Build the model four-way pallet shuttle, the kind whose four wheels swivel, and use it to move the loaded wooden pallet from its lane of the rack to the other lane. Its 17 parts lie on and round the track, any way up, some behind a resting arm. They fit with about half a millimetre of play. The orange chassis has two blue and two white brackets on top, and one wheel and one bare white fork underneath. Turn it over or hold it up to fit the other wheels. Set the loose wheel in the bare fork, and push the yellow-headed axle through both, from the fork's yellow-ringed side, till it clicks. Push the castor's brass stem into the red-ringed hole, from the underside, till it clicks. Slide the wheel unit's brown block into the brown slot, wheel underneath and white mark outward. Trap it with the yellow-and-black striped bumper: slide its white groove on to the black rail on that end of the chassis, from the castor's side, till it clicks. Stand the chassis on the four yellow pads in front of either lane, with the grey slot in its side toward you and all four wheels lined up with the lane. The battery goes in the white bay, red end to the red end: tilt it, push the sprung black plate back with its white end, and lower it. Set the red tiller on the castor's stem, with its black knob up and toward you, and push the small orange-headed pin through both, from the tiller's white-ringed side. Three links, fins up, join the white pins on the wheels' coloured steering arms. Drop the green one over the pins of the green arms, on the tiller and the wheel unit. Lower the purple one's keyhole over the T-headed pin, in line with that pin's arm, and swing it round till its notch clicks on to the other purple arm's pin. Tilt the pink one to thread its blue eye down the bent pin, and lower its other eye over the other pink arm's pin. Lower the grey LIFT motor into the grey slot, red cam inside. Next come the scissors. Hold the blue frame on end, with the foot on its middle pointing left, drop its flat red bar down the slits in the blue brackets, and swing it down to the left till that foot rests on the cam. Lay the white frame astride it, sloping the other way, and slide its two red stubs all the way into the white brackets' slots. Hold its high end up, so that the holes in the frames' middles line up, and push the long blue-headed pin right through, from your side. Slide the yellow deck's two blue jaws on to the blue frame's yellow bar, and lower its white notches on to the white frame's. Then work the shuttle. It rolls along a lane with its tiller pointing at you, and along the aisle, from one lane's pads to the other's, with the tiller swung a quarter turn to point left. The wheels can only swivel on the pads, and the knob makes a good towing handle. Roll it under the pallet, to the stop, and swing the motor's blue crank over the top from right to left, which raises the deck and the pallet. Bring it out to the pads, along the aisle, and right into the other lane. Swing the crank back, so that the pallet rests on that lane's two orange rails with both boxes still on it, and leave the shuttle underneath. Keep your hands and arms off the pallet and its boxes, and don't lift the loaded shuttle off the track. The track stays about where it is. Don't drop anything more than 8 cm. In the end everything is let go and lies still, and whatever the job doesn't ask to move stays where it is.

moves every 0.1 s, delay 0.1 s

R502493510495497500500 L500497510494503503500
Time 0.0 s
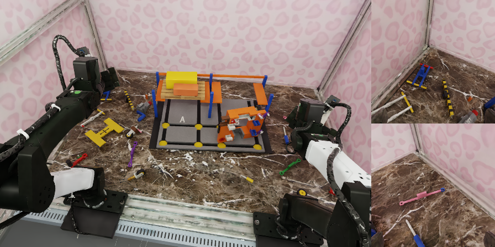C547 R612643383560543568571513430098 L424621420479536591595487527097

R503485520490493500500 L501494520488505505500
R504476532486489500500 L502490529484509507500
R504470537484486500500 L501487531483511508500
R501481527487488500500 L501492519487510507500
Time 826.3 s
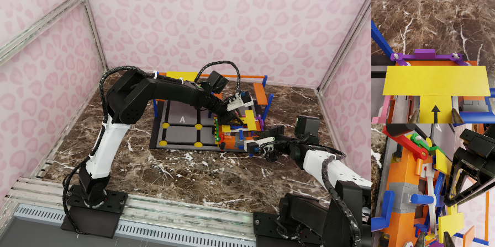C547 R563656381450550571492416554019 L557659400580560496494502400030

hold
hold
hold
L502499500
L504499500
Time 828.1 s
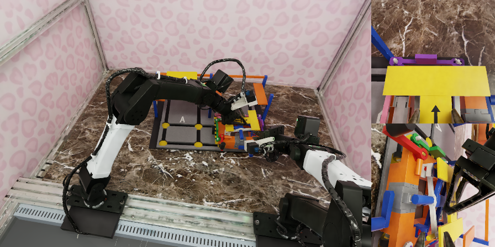C547 R563656381450550571492416554019 L560659400577563495494500400030

L500503498502502504500
L499503499502502504500
L499504499502501504500
L499504499502501504500
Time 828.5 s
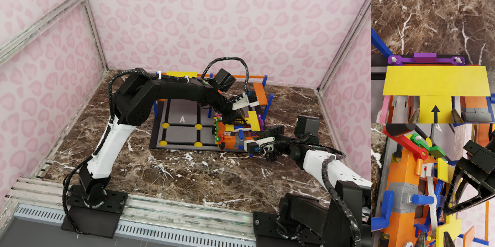C547 R563656381450550571492416554019 L560660400575566495494500400030

L499505499502501505500
L499505499501501506500
L499506498501501506500
L499508498501502506500
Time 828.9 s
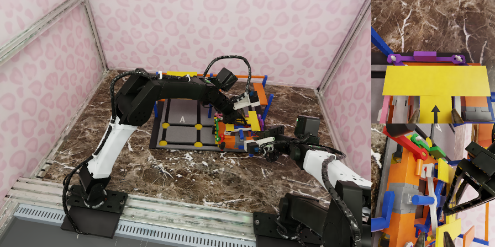C547 R563656381450550571492416554019 L560660400572569496494500400030

L499509498502502505500
L499509498501502504500
L498508498501501503500
L498507497501501503500
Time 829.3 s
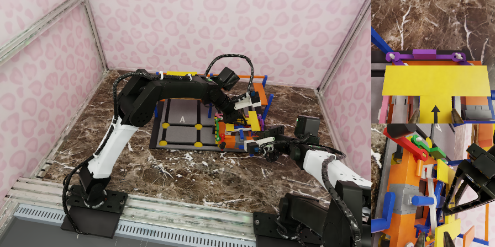C547 R563656381450550571492416554019 L560660400570571496494500400030

L499507497501501503500
L499507498501501502500
L498507498
L499506498
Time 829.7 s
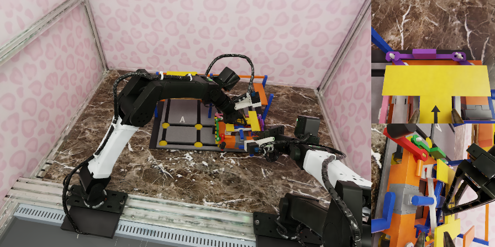C547 R563656381450550571492416554019 L560660400570572496494501400030

L499506498
L499506498
L499506498
L498506498
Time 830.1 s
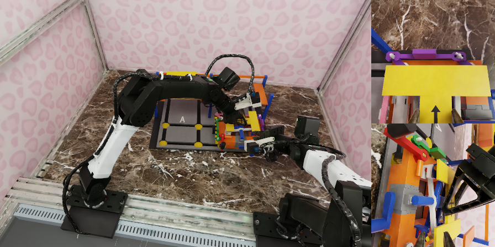C547 R563656381450550571492416554019 L560660400570572496493501400030

L498506498
L498506499
L498506499
L498506499
L498505499
L498505499500501502500
L497505499500502502500
L497505499
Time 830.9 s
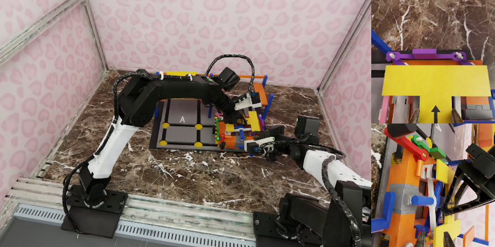C547 R563656381450550571492416554019 L560660400570572496492502400030

L497505499
L498505499499500502500
L498505499
L498505500499498502500
L498505501499497502500
L499505500499497501500
L499504500498497501500
L498505500498498501500
L497505500498499501500
L497505500
L497505501
L497505501
L497505501
L497505501
L497505501
L497505501
L497505501
L497505501
L497505501
L496501501498500496500
L495496501498501490500
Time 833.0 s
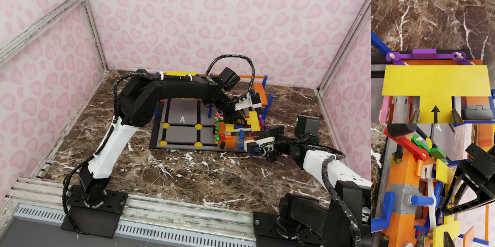C547 R563656381450550571492416554019 L561661400570571496492503400030

L495495501498501488500
L495493501498500490500
L497490500498500494500
L497489499498500497500
